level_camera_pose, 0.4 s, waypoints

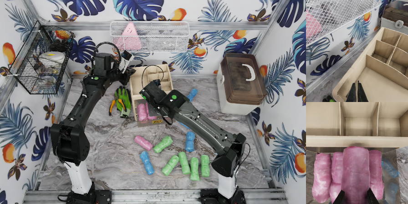R 31 693 440, -6 83 55, 99 -4 16, 28. L -93 648 617, 64 44 63, 69 4 -72, 5. Camera 944, 1 83 56, 100 -1 0
R508673360494583555599496516028 L477662404564544563569504428005

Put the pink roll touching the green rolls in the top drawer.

R507676360492582556599498516023 L476669403562551560570498428005
